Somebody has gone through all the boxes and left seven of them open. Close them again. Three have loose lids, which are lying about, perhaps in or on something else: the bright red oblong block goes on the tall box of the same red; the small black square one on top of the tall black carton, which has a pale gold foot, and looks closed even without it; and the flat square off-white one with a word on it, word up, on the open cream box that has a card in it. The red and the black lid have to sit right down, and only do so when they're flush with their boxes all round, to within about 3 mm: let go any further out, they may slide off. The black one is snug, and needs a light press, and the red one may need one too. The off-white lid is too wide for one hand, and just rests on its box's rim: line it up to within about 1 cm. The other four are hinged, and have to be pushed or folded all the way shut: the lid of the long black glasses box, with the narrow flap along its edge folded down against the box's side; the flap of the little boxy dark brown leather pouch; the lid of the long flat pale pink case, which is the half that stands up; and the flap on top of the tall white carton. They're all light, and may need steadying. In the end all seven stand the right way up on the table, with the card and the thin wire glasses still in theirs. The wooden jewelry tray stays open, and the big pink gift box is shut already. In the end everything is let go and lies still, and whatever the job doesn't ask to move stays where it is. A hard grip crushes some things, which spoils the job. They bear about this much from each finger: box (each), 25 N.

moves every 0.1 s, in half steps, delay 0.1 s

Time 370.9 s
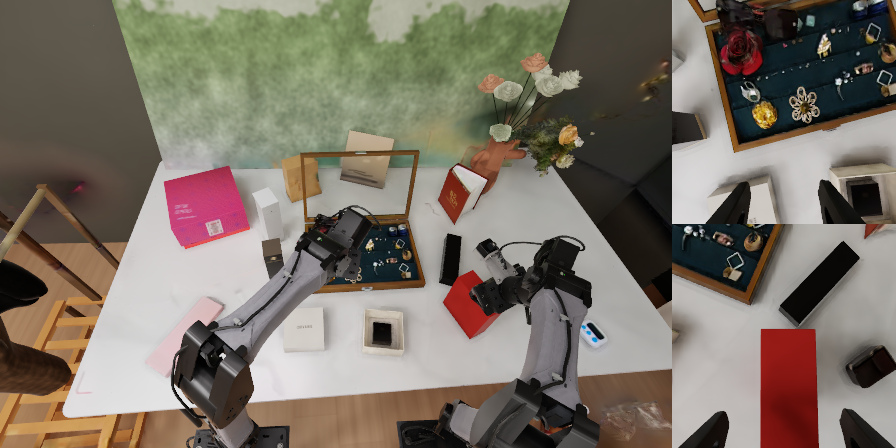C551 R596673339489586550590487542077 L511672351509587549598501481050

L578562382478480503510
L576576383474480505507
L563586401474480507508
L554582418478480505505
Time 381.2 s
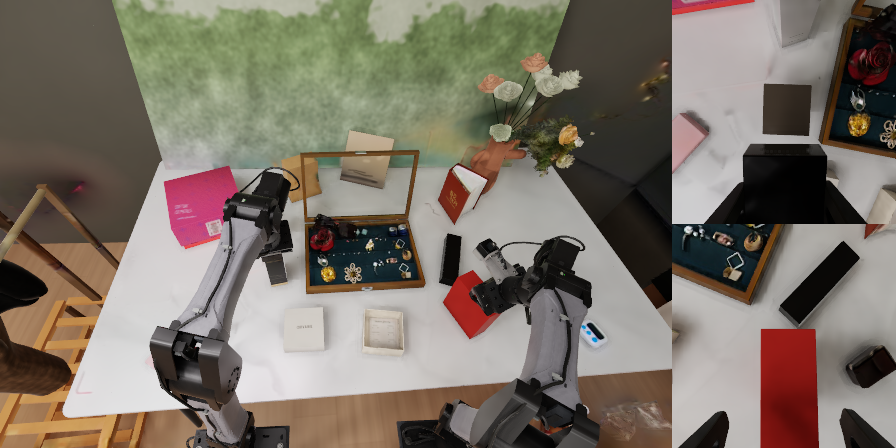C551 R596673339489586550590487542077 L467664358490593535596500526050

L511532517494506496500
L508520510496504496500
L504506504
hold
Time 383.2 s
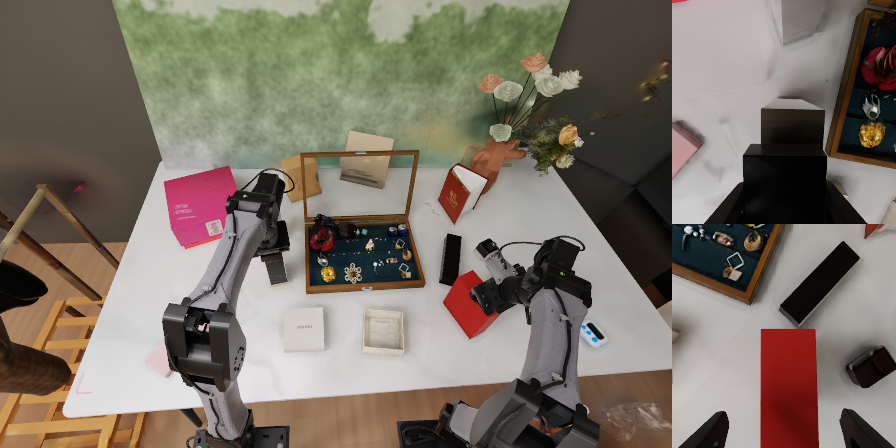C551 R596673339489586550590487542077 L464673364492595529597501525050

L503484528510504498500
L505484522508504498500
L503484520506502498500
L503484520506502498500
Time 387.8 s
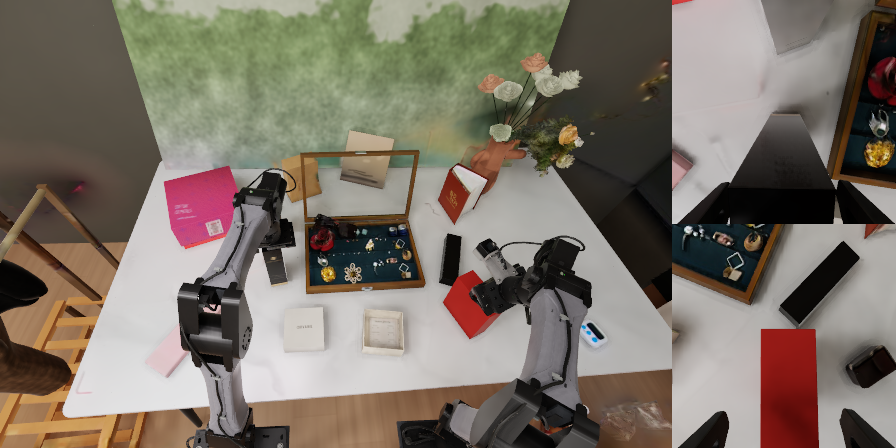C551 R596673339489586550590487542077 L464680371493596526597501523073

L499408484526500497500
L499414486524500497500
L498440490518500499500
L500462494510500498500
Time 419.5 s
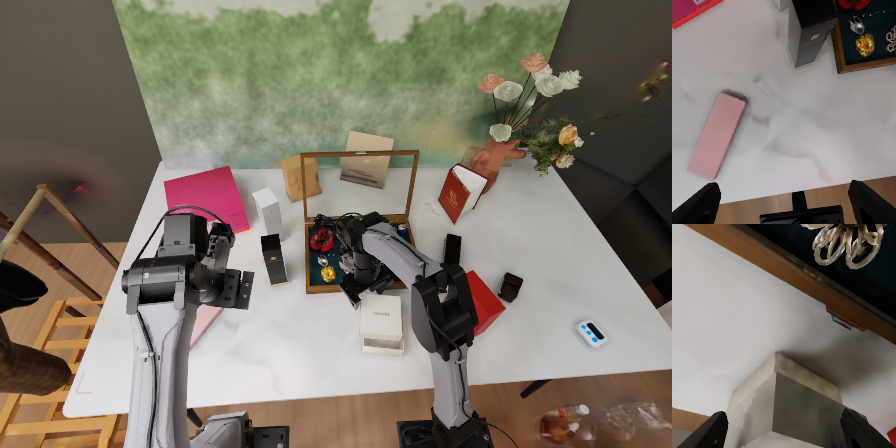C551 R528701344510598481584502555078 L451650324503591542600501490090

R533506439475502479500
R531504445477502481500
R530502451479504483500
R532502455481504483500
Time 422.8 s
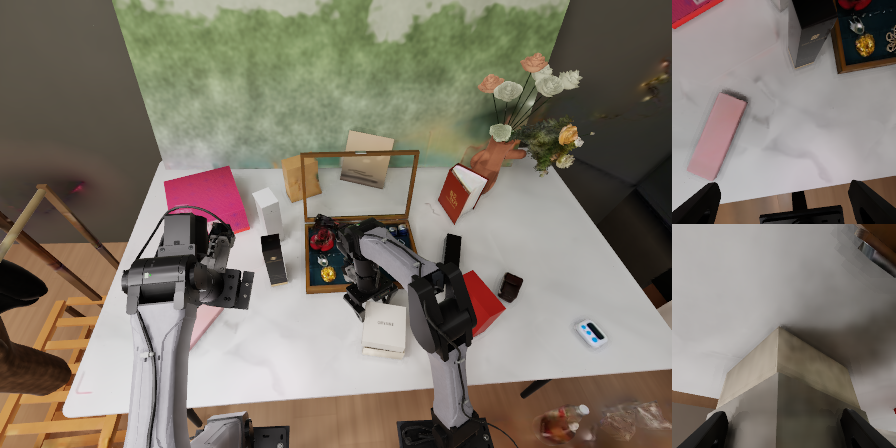C551 R532702336518594471584501554078 L451650324503591542600501490090

R485506523510502508500
R487504519508502506500
R491502516506500504500
R494500510
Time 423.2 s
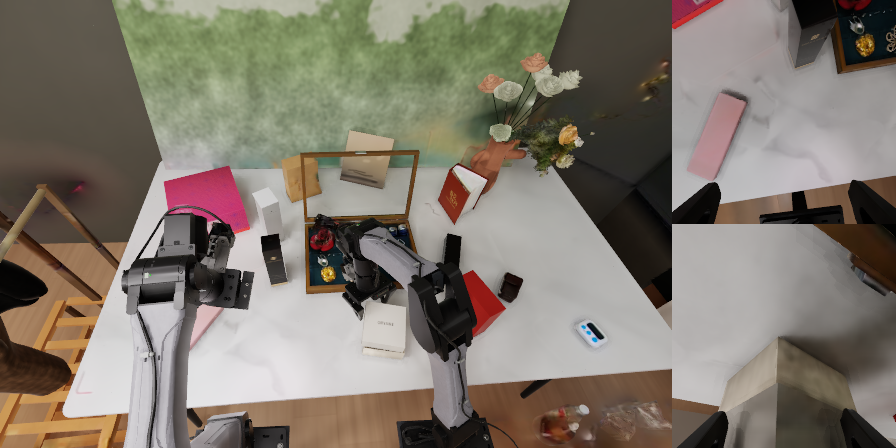C551 R531703338517595474584500554078 L451650324503591542600501490090

R496498508
R498498506
R498498504
hold
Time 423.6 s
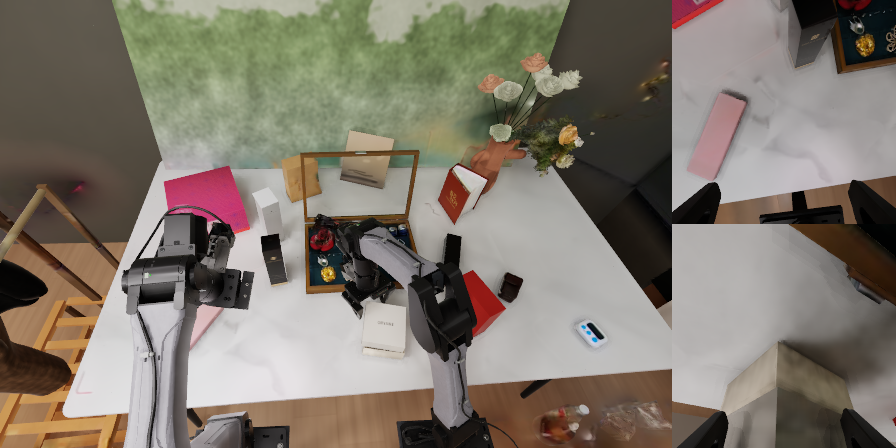C551 R530703339516595475584500554078 L451650324503591542600501490090

hold
hold
hold
hold
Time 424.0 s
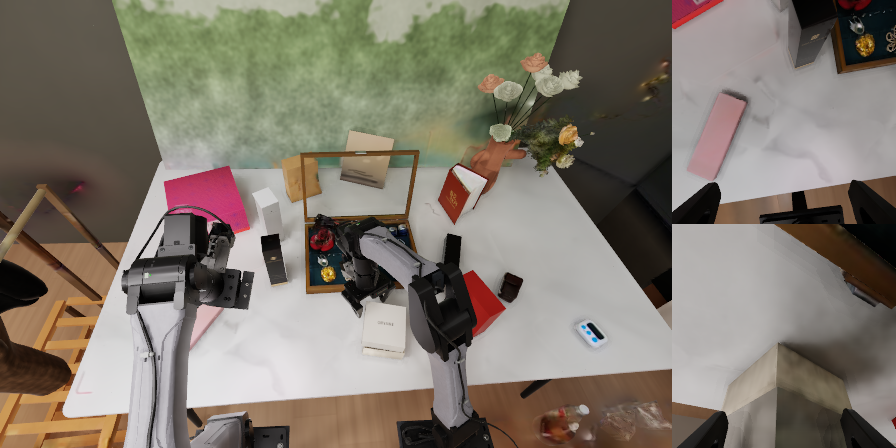C551 R530703339515596476584500554078 L451650324503591542600501490090

hold
R500482500506500504500
R498462502512500507500
R498428504523500513500
R498394506533500520500
R500364500543500524508
R504356494547500526508
R507374488539500522512
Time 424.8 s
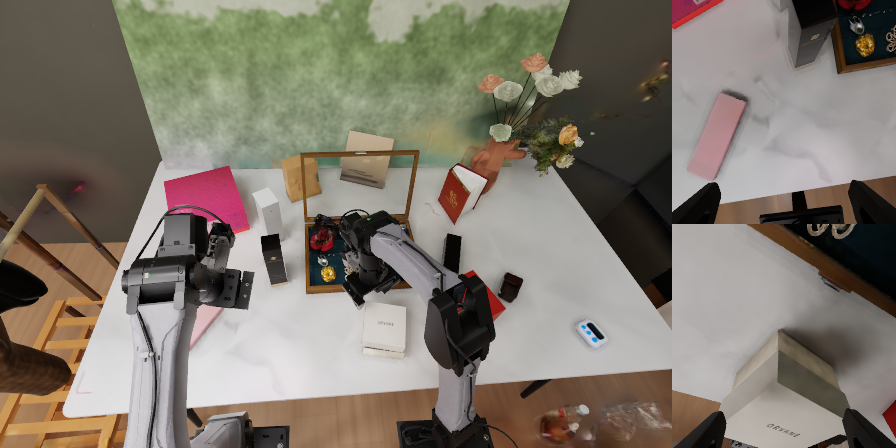C551 R529689340507599491584499554083 L451650324503591542600501490090

R509398486533500518508
R507440488520500511500
R504468492510500506500
R504484494506500502500
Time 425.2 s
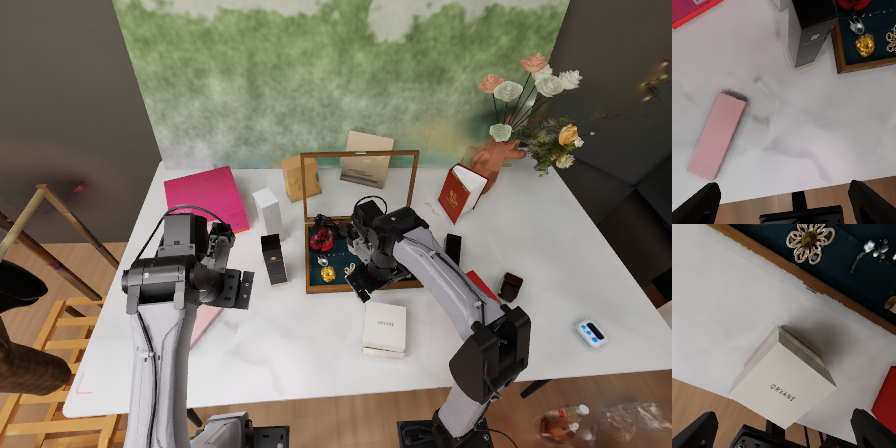C551 R530675339498600506584498554091 L451650324503591542600501490090

R502488494
R502488494
R502488494
R502488496
R502490496
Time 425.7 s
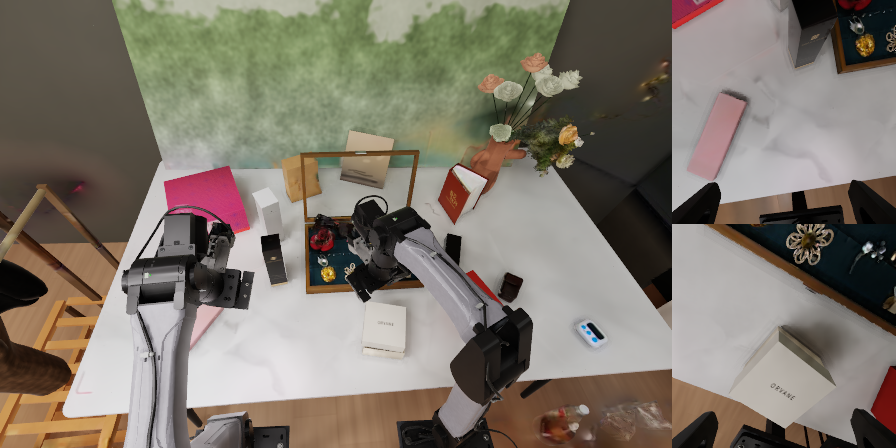C551 R530674339498600507584498554091 L451650324503591542600501490090

R502494496
hold
R500504498
R500506498
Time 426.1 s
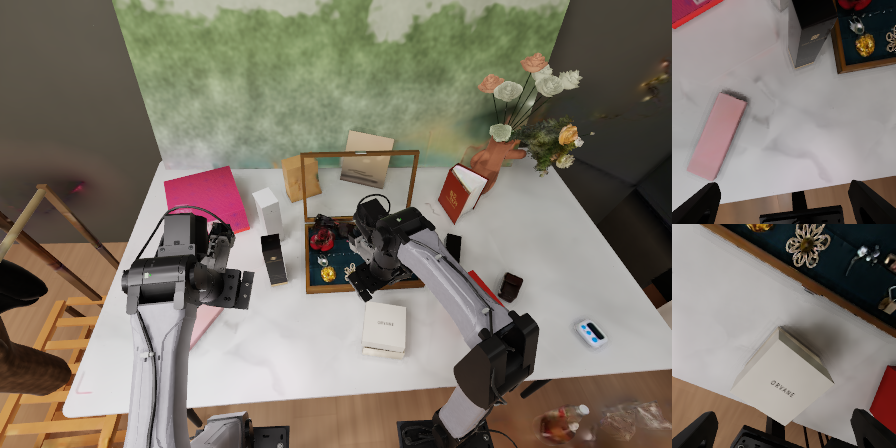C551 R530673339497600509584498554091 L451650324503591542600501490090

R500506498
R500504498
hold
hold
hold
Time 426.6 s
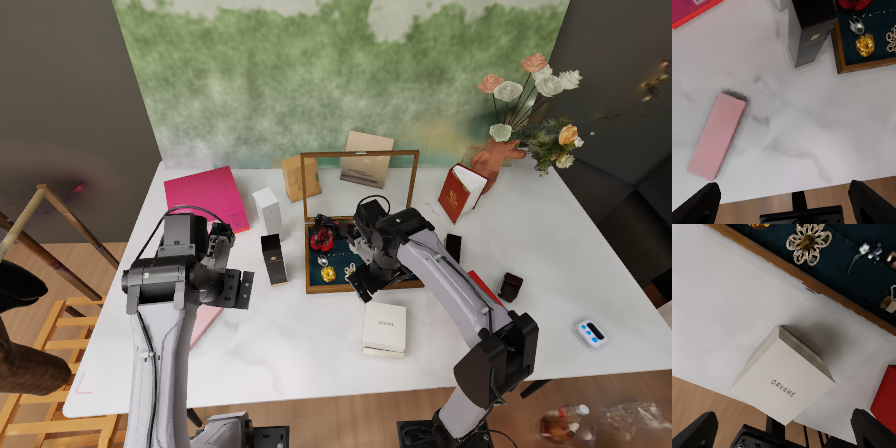C551 R530673338497600508584498554091 L451650324503591542600501490090

hold
hold
hold
hold
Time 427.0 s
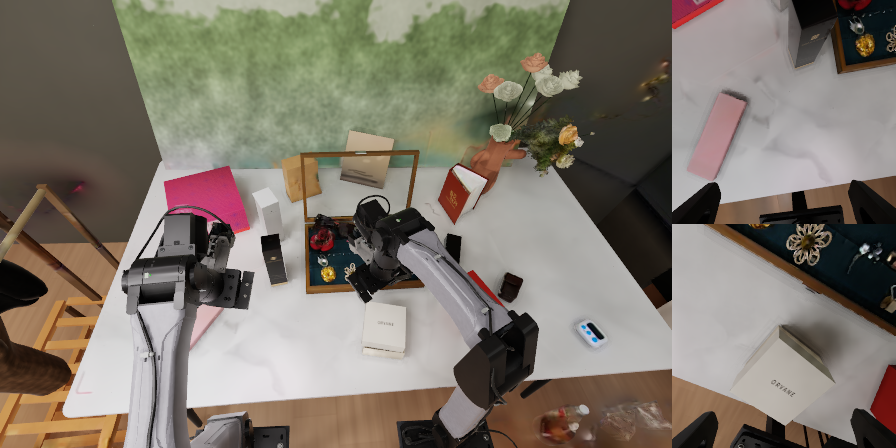C551 R530673338497600508584498554091 L451650324503591542600501490090

hold
hold
hold
hold
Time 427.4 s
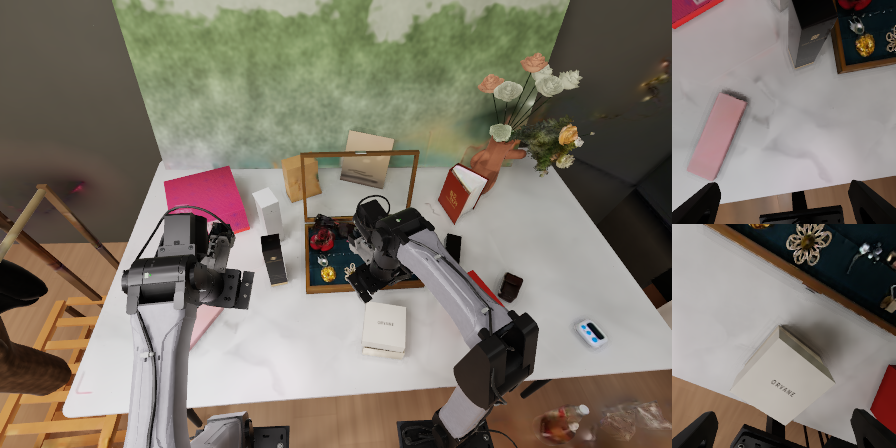C551 R530673338497600508584498554091 L451650324503591542600501490090

hold
hold
hold
hold
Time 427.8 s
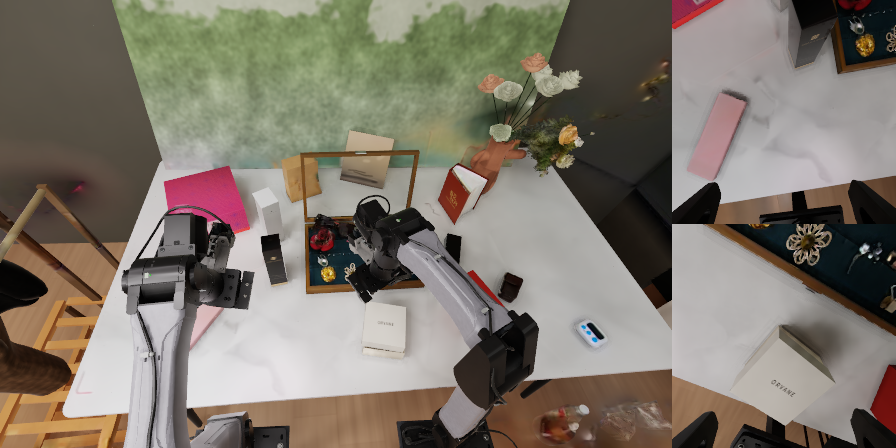C551 R530673338497600508584498554092 L451650324503591542600501490090

done
